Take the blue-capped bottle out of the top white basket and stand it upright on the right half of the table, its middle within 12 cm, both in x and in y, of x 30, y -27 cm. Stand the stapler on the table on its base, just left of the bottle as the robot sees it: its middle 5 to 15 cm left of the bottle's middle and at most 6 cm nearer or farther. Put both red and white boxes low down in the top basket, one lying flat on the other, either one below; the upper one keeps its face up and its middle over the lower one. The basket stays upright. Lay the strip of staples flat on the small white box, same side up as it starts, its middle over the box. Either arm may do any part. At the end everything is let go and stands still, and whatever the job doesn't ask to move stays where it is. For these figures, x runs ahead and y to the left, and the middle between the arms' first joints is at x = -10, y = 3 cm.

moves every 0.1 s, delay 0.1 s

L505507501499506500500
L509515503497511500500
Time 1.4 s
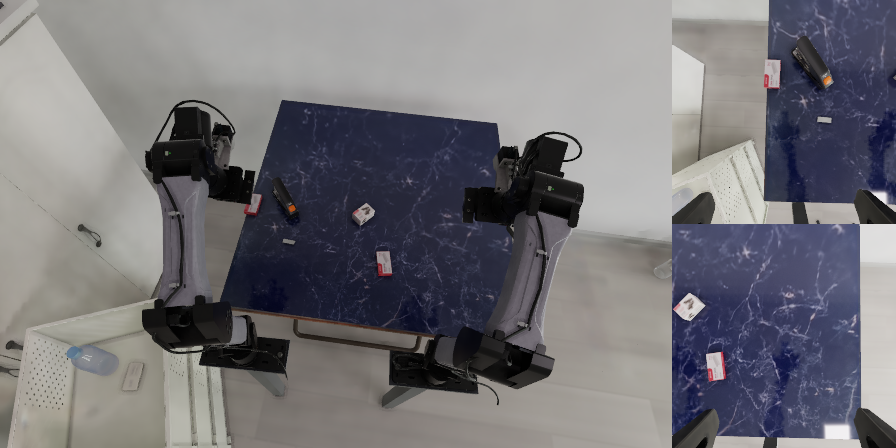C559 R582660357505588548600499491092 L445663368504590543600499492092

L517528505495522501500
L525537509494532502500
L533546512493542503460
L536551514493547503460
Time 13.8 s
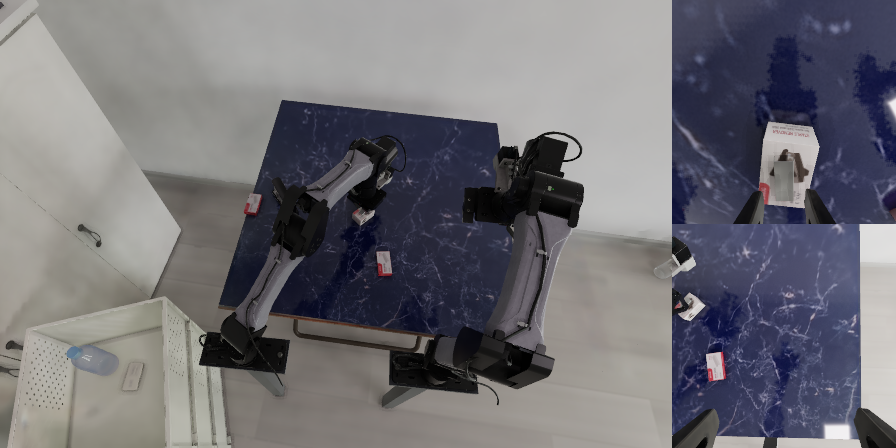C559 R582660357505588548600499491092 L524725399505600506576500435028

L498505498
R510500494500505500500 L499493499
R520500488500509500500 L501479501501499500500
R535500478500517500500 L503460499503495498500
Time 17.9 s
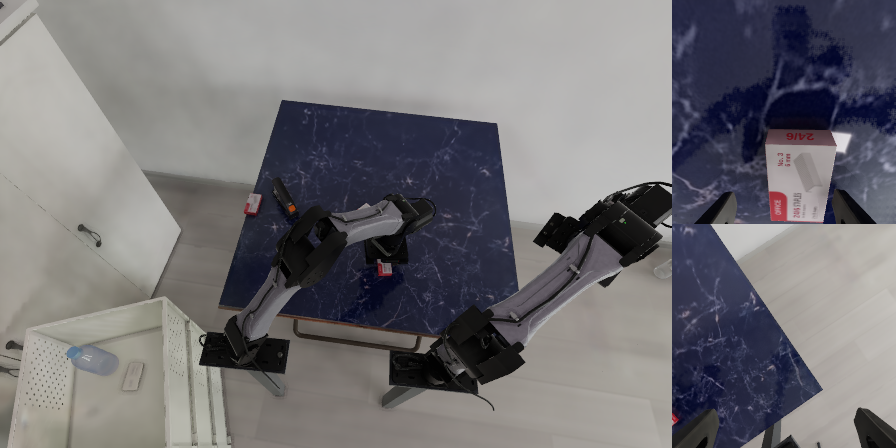C559 R619660334532588536576499435092 L536732358497600498600503506064

L506504501
L504503501
L504502500501500499493
L503502500501500499493
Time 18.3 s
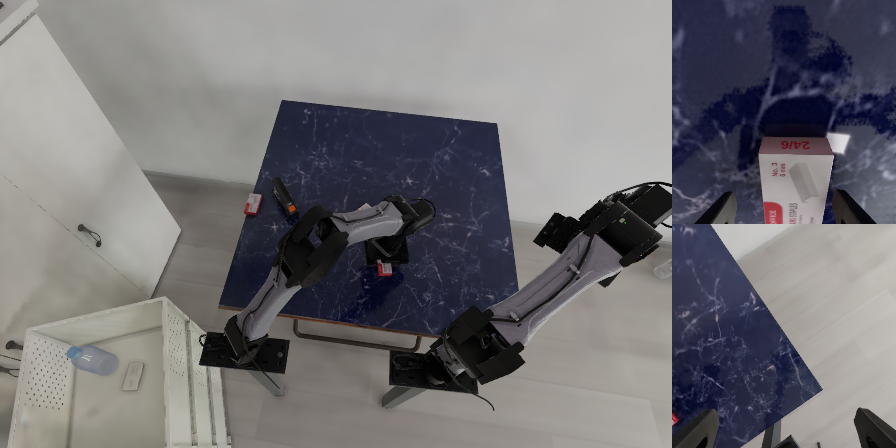C559 R619660334532588536576499435092 L537733359498600498600502506062

L503501500501500499486
L503501500501501499486
L503500500501501499486
L502500500501501500486
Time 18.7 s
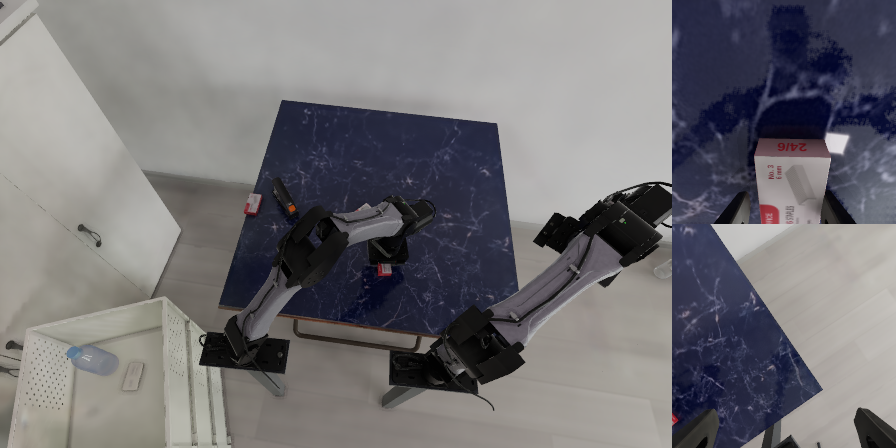C559 R619660334532588536576499435092 L537733359498600499600502506044

L501500500500500500486
L500500500500500500486
L500500500500500500493
L500500500500500500493
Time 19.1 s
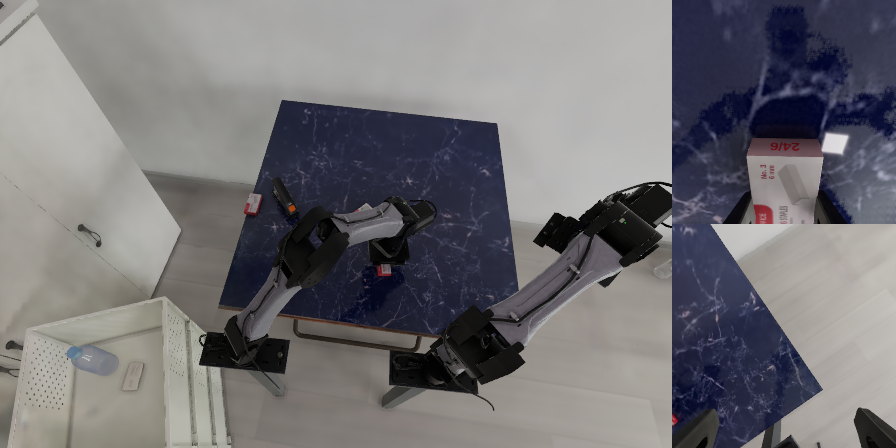C559 R619660334532588536576499435092 L538733358499600499600501506038

L499488500500499500493
L498475500
L485463498500495500490
L474451496500491500490
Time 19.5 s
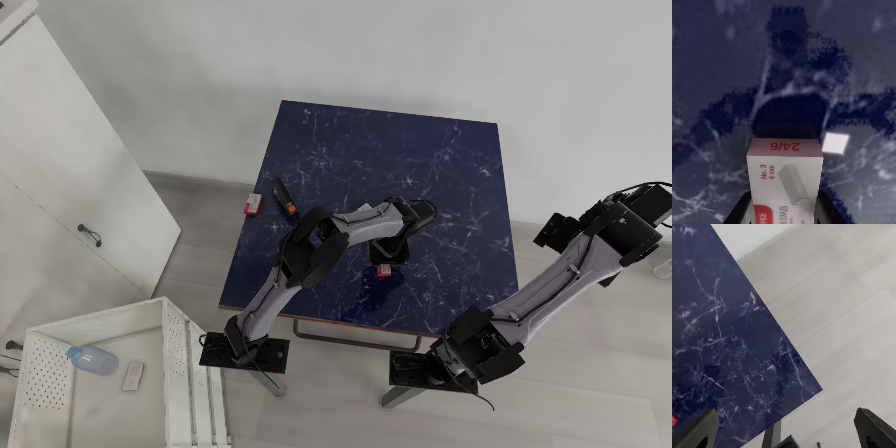C559 R619660334532588536576499435092 L537733358498600498600502506038

L449447493501487499490
L428445490501483499490
L411454489501481499490
L410462491501481499490
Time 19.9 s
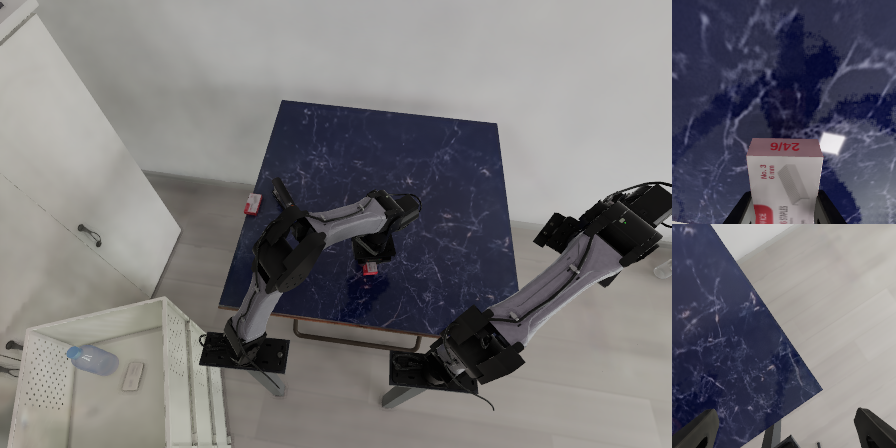C559 R619660334532588536576499435092 L523722355498600498598503517038

L411473488501482499490
L414478487502483499490
L414484485502484499490
L414487484502484499490
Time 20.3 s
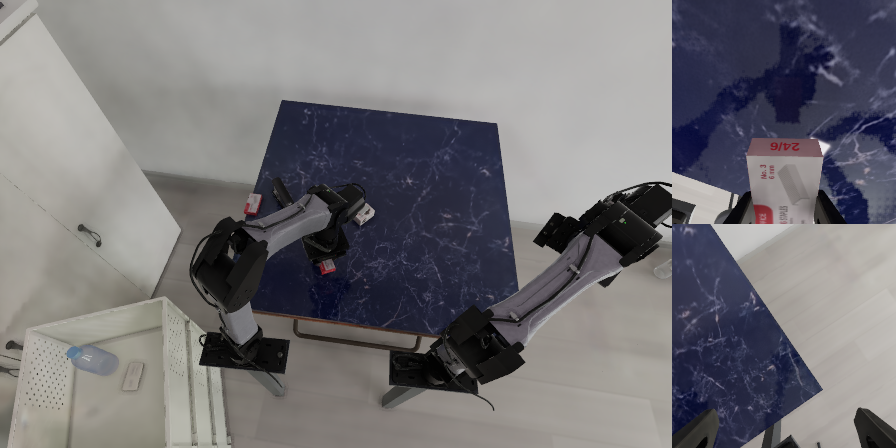C559 R619660334532588536576499435092 L493716352498600497592503539038

L414494481502485499490
L414499477501485499490
L417504472501485500490
L420507470501486500490
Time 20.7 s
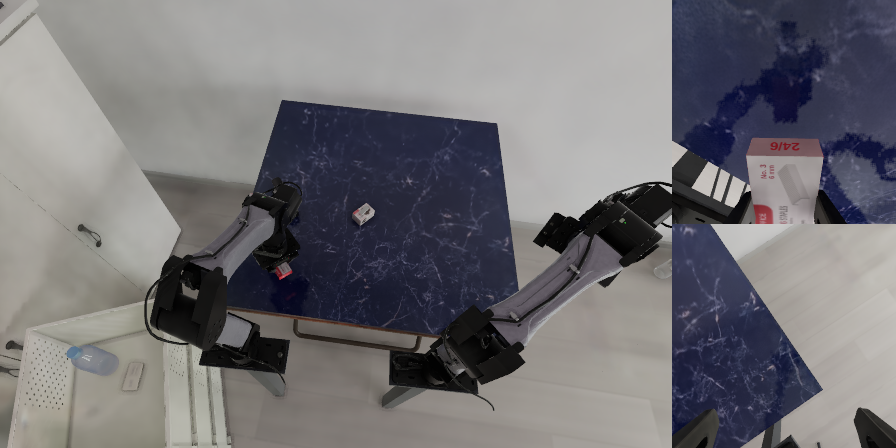C559 R619660334532588536576499435092 L464716347500600498579501561038

L424509466501487500490
L427510465501488500490
L431510466502489501490
L433510467503491501490
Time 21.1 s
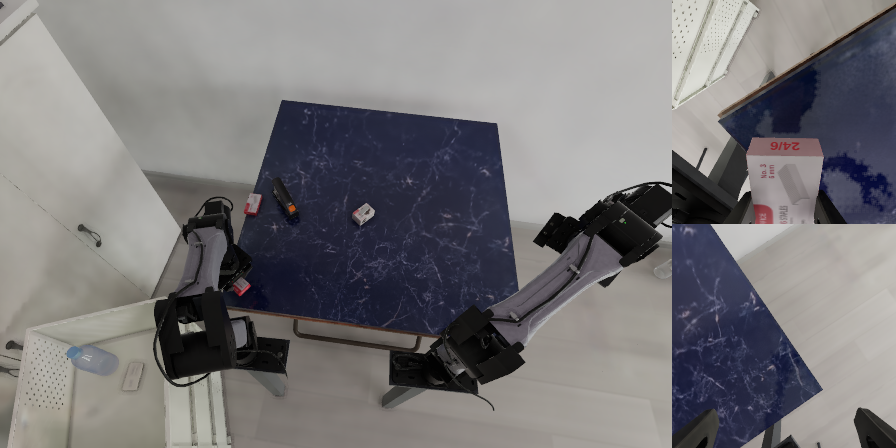C559 R619660334532588536576499435092 L438721335502600496559502581038

L432510467504492502490
L430511466504493503490
L428513463503493504490
L426513461503493505490
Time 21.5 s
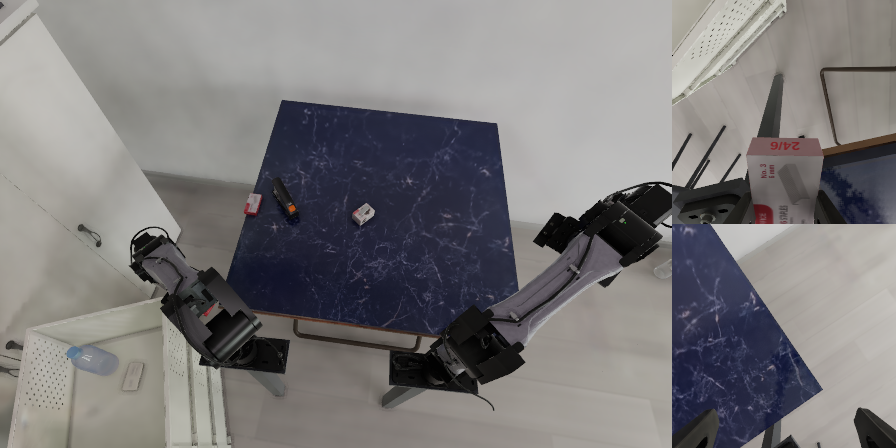C559 R619660334532588536576499435092 L417726322506600496538501593038

L422511460503492507490
L416508459504491509490
L416510454503490510490
L420514449501490510490
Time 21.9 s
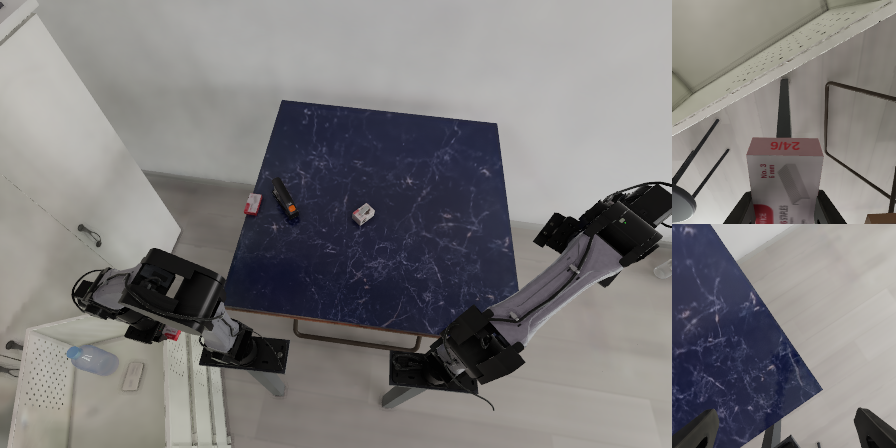C559 R619660334532588536576499435092 L397734307509600498519500598038

L431522444500490509490
L439528440500489508490
L451538437499490508490
L459545437498491508490
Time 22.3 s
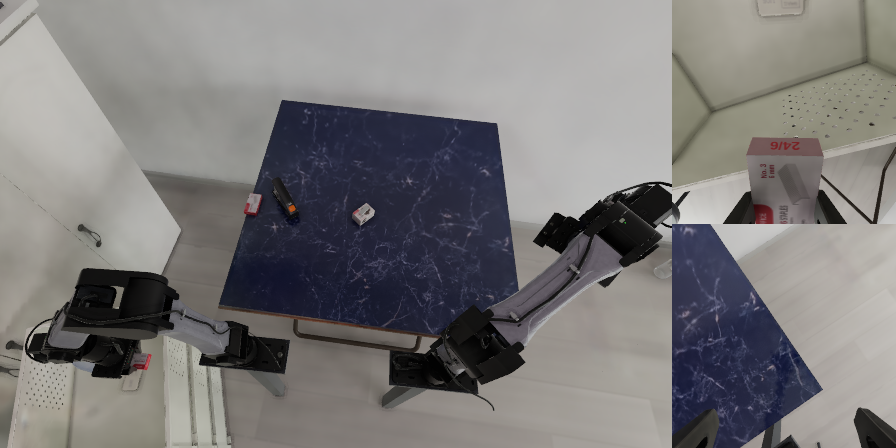C559 R619660334532588536576499435092 L379745289508600501501499600038

L468555445498492508490
L472562451497493508490
L474569461497494509490
L474572468496495509490
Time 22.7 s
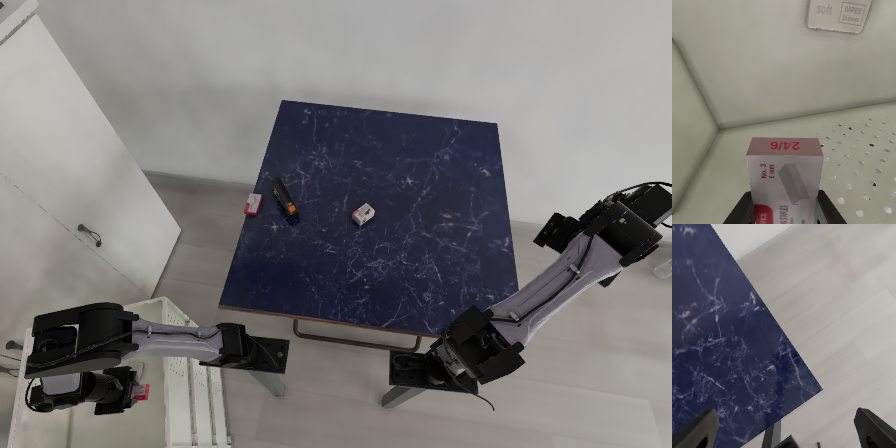C559 R619660334532588536576499435092 L376767275510599503487498599038

L474572476496496510490
L473571480496497510490
L474559482495497510490
L475548483496498509490
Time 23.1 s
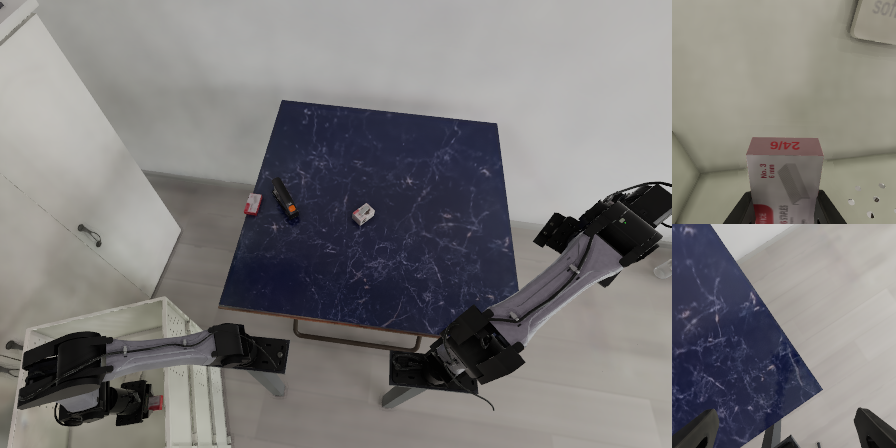C559 R619660334532588536576499435092 L376793271510599504484498599038

L476533484496498509490
L478524485496498508490
L482516486496498506490
L486512487497498505490
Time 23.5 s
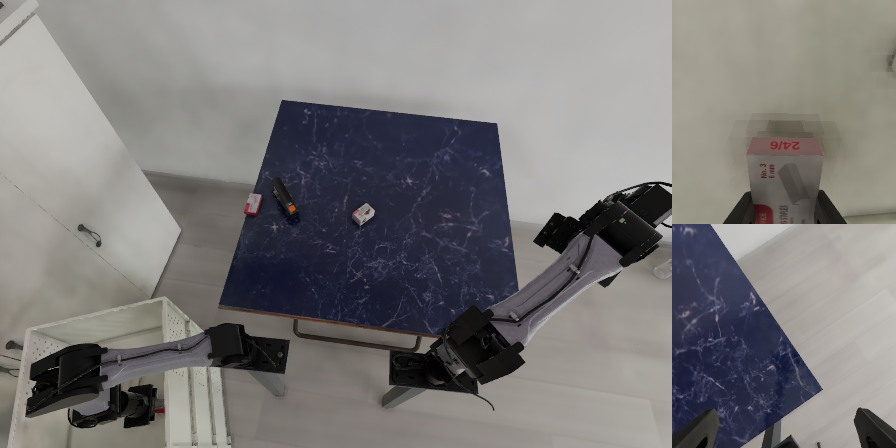C559 R619660334532588536576499435092 L373806270505600503484498599038

L488509488497498504490
L489507489498498503490
L490503489498498503490
L490500489498498503490
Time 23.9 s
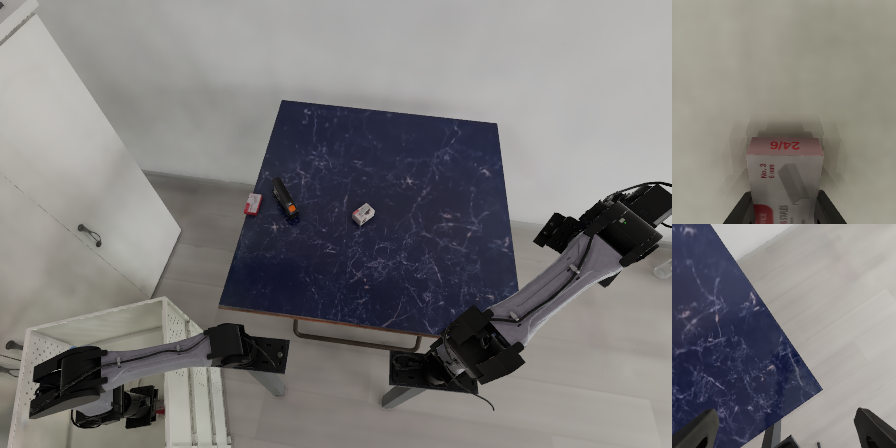C559 R619660334532588536576499435092 L372810270504600502484498599038

L491499489498498503490
L491499489498498503490
L491498489498498503490
L492499491498498502490
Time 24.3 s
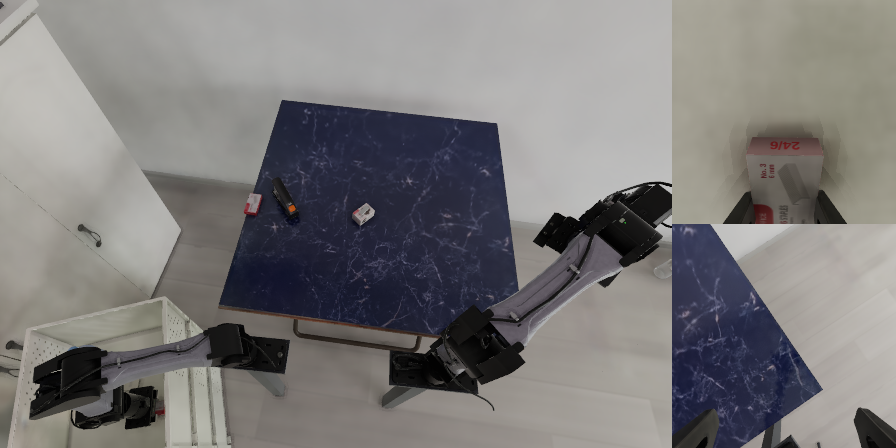C559 R619660334532588536576499435092 L371810269503600502483499599038

L495499495
L498500498
hold
hold
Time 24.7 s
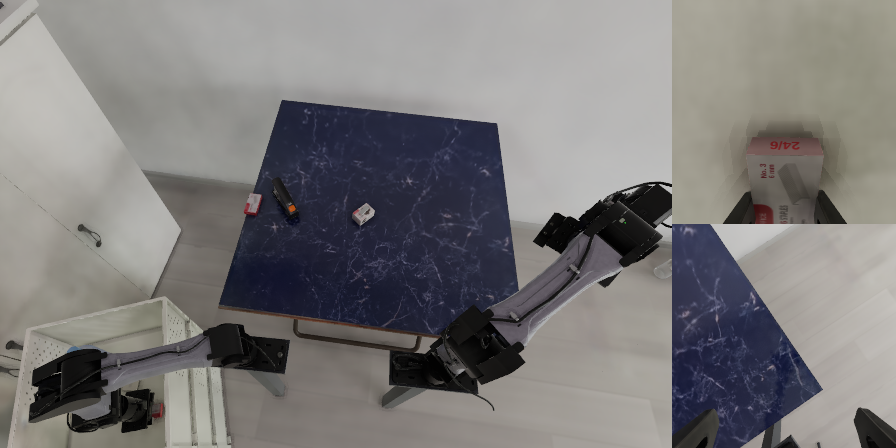C559 R619660334532588536576499435092 L369810267501600501482499598038

hold
L501500501500500500538
L501500501500500500538
L501500501500500500523
hold
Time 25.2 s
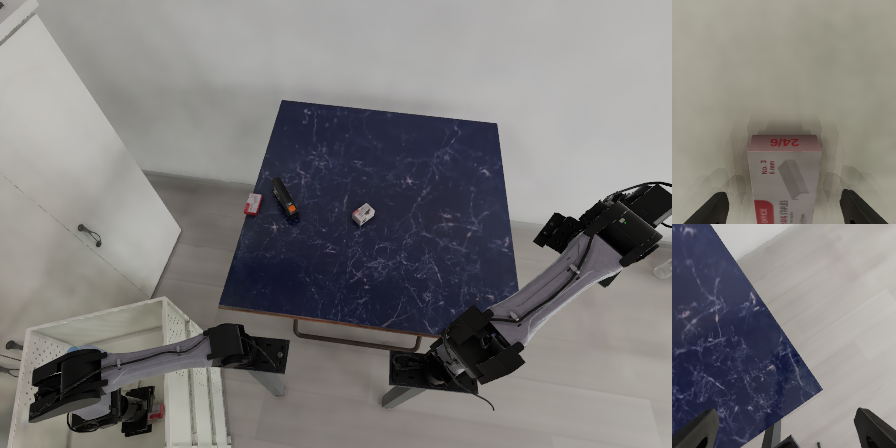C559 R619660334532588536576499435092 L370810267501600501481499598074

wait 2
L501488501
L502475501
L502452507500503500500
L494427510499504502500
L488411522499507503493
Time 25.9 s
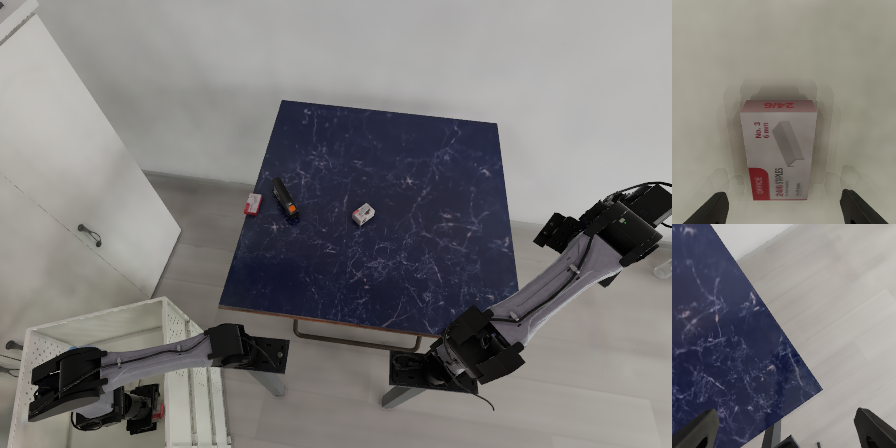C559 R619660334532588536576499435092 L374805269504600502481499598074

L488409536499509503493
L499417551500510500489
L511424558501510497492
L518428560502509495500
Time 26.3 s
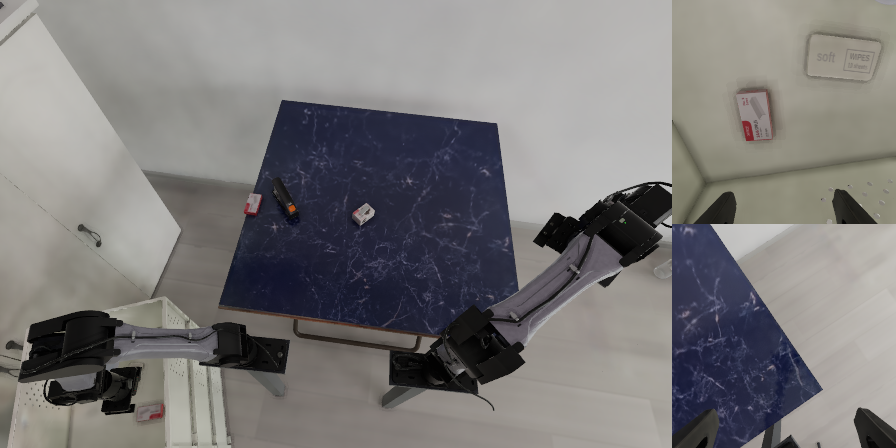C559 R619660334532588536576499435092 L368778279497600499492501600063

L520428560501508495500
L522429562501508495500
L526431563501508495500
L533435563501509494500
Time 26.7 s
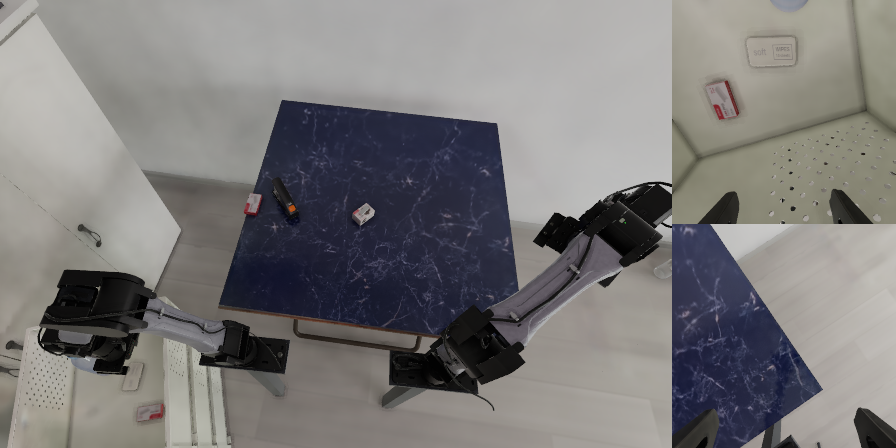C559 R619660334532588536576499435092 L369756300495600500505500600061

L537438562500509494500
L540441562500510494500
L541441563500511496500
L547445562500512497500
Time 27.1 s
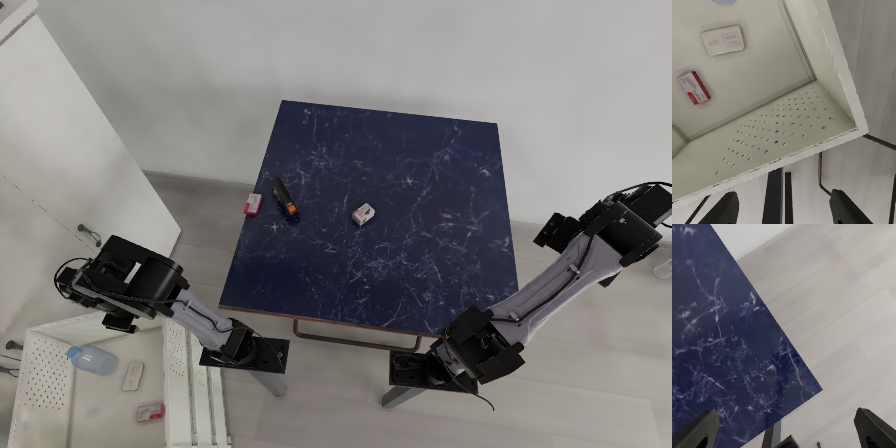C559 R619660334532588536576499435092 L378740322498600500520500598061

L553449560500513497500
L557451558499513497500
L557451556499513497500
L557449554500513498500
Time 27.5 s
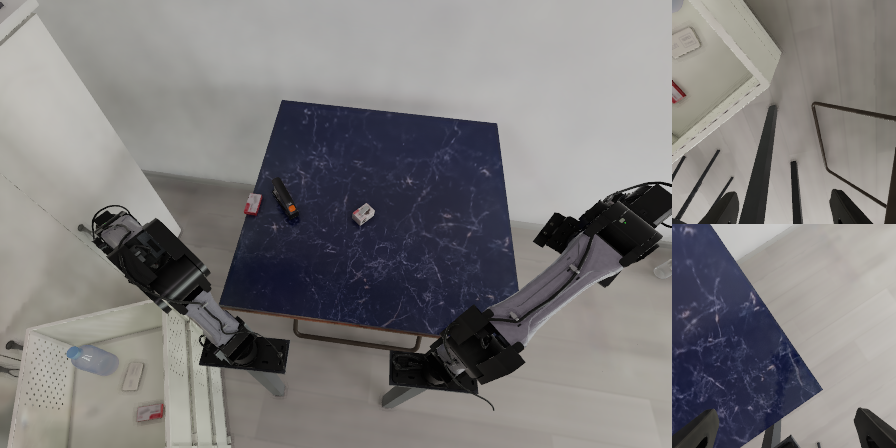C559 R619660334532588536576499435092 L393727344499600500539500592061

L557447551500512498500
L559448549500512498500
L560450548499512498500
L564460546498512498500
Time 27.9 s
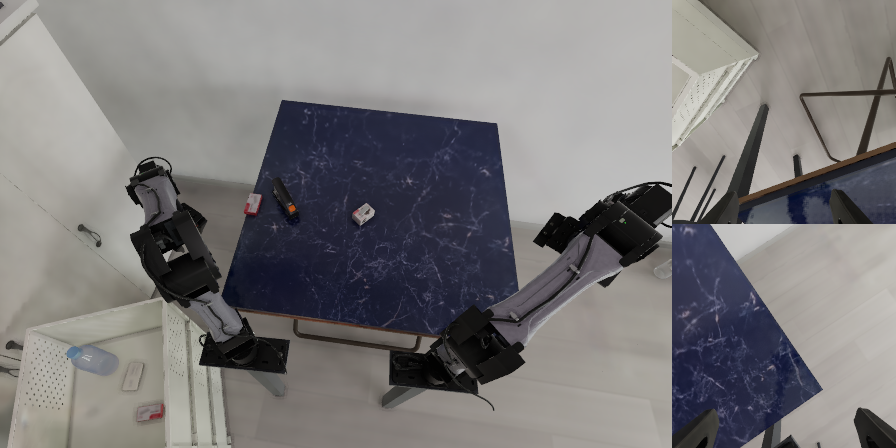C559 R619660334532588536576499435092 L410713365498600503556499583061

L567471543496511497500
L569482540495511497500
L569486540496511498500
L569491541497510498500
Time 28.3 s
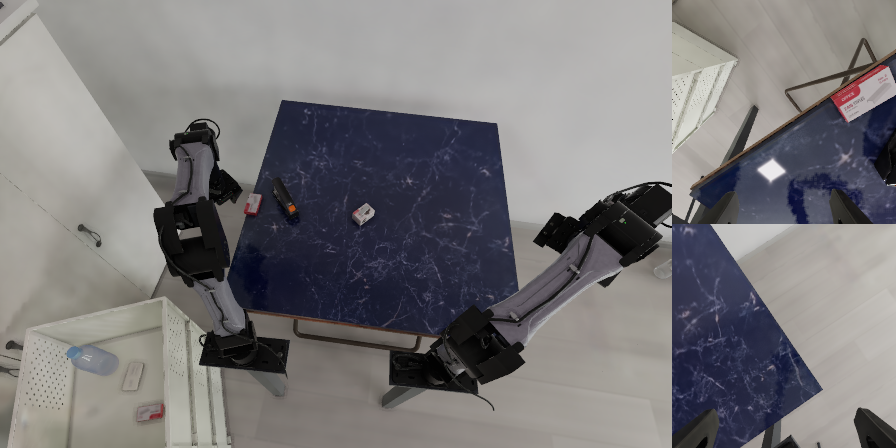C559 R619660334532588536576499435092 L431705385499600504569498572061

L569494541498510499500
L565500538497510499500
L560504534496510499500
L544511521494508499500
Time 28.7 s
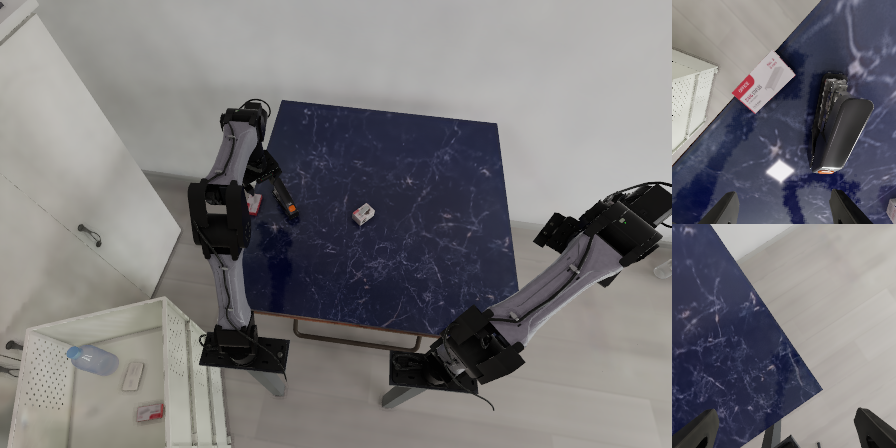C559 R619660334532588536576499435092 L454705402500600505579497561061

L531516510493506500500
L516516497493503500500
L507514494494501500500
L503506493497500500500
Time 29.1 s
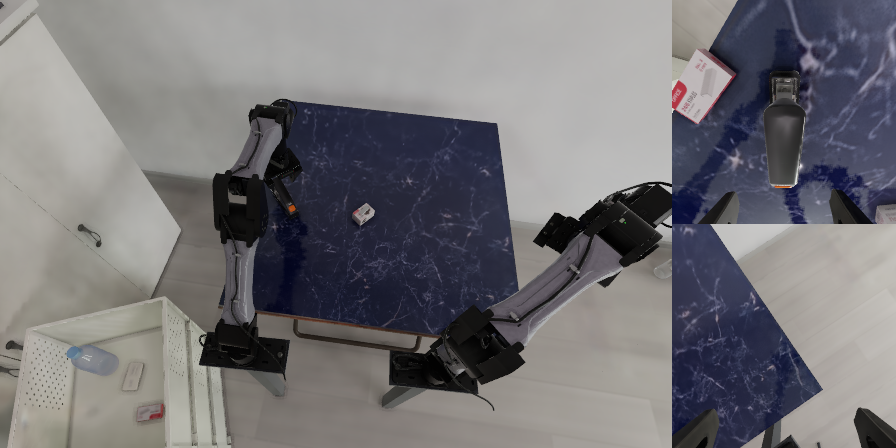C559 R619660334532588536576499435092 L464712409500600501583500556061

L502503494
L502503494
L502500496
L502499496
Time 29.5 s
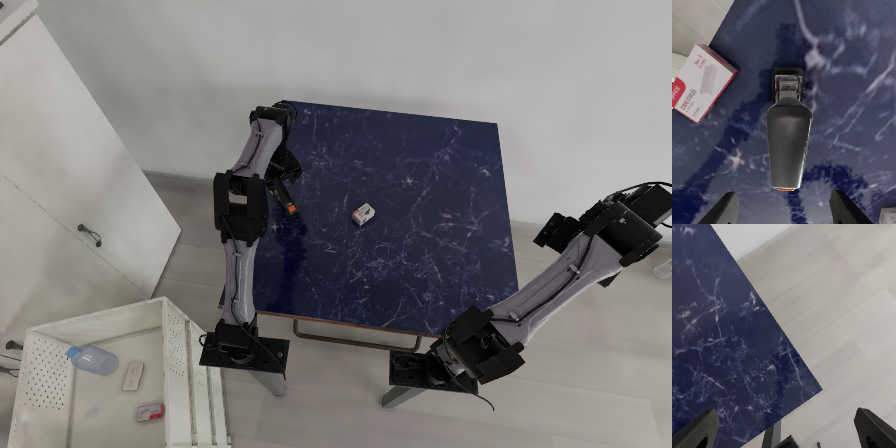C559 R619660334532588536576499435092 L464714408500600499583501556061

L502499497
L503498498
L503497498
L503497498
L502497499
